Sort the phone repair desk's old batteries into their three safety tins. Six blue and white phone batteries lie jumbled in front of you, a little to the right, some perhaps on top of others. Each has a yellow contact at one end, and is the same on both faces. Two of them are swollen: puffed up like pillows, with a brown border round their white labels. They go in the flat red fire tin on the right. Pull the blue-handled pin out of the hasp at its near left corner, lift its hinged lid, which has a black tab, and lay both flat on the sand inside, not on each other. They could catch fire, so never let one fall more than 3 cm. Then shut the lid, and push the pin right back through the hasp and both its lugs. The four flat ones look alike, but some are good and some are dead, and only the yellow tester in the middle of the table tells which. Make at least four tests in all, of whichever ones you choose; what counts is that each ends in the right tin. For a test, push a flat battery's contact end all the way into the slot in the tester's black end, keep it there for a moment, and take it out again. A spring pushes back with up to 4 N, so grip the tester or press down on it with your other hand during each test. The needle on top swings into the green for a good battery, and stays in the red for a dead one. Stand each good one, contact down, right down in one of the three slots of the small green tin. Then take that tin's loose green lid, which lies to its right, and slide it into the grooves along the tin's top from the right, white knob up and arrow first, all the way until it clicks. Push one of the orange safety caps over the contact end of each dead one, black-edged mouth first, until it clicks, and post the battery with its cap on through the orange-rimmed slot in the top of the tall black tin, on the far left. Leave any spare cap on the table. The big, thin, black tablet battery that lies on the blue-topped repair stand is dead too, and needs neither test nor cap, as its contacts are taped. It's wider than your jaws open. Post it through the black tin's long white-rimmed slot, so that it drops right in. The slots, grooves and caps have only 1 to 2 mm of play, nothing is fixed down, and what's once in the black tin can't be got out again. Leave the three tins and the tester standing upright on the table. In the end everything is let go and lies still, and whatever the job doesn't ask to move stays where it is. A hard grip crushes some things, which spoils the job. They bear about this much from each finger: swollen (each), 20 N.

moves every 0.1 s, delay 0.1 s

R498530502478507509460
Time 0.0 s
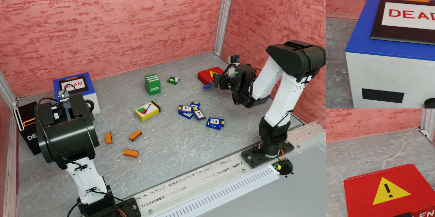C542 R564644471479519596598505521086 L411644405456530585589498546095

R495561503457514518460
R485555514447522526460
R479541520445529529479
R480528510445538525487
R485524495443544520500
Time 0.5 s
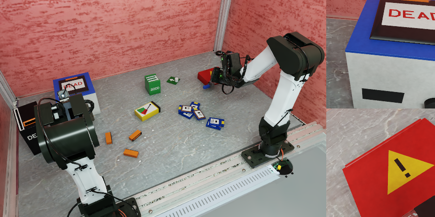C542 R555651484484555582592537493035 L411644405456530585589498546095

R496519470442550510500
R505511456442555503500
R508501452448554495500
R508492452454553489500
R506495460464543487500
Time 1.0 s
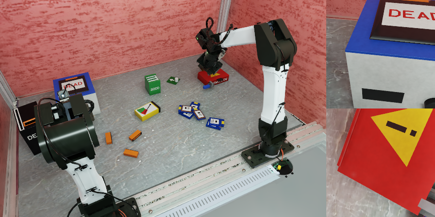C542 R547650485505590544567530432034 L411644405456530585589498546095

R506499467473533485500
R513505468481521486500
R518504473487512488500
R518501479492507490500
R514498487495504492500
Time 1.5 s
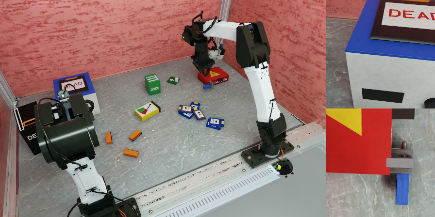C542 R546651478520596521548509413034 L411644405456530585589498546095

R510498492497502494500
R509498494498501494500
R507499496499501495500
R504499498499500497500
R501500499
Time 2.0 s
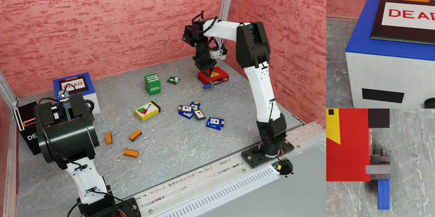C542 R549650477526595518546505412034 L411644405456530585589498546095

hold
hold
R499502499
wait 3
R500507501
R501514502
R502525502499500500500
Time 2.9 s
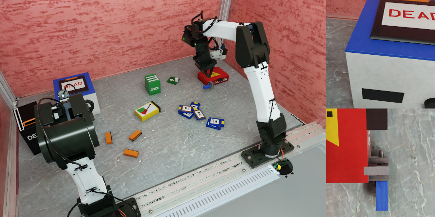C542 R549651477526595518547504412034 L411644405456530585589498546095

R502534503
R502533505
R501528506
R500521506
R500517505
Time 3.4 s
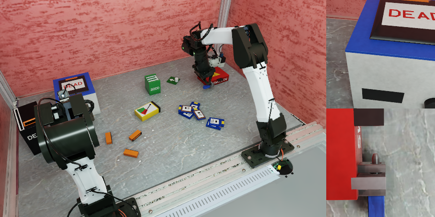C542 R549663476527595517547503412034 L411644405456530585589498546095

R501517504
R502517503
R502515503
R503512502
R502508502
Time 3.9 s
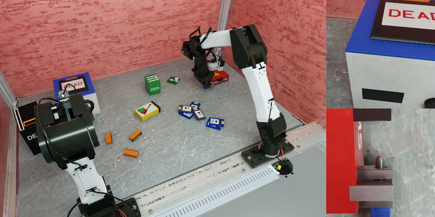C542 R549667477526595518547504412034 L411644405456530585589498546095

R503505501
R503504501
R503504500
R503504500
R503503500
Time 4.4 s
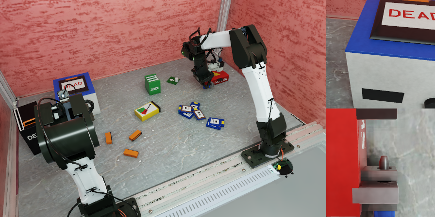C542 R549668477526595518547504412034 L411644405456530585589498546095

R502502500
R502502500
hold
hold
hold
